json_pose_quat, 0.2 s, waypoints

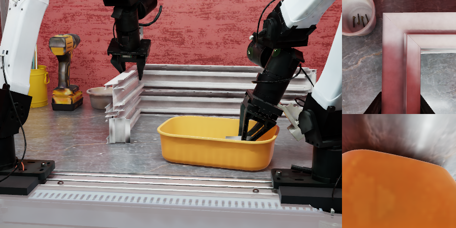R 140 -163 52, -5 40 -91, -99 -10 2, 31. L 428 124 131, 44 1 -90, -3 -100 -3, 37. Camera -870 -114 351, 96 10 -24, 10 -99 0
{"right": {"position": [0.140, -0.163, 0.052], "rotation": [0.134, -0.724, 0.658, 0.160], "gripper": 0.031}, "left": {"position": [0.428, 0.124, 0.131], "rotation": [0.009, -0.974, 0.019, -0.227], "gripper": 0.037}}

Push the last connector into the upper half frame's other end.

{"right": {"position": [0.143, -0.159, 0.048], "rotation": [0.143, -0.727, 0.653, 0.156]}, "left": {"position": [0.433, 0.122, 0.129], "rotation": [0.011, -0.973, 0.012, -0.230], "gripper": 0.000}}
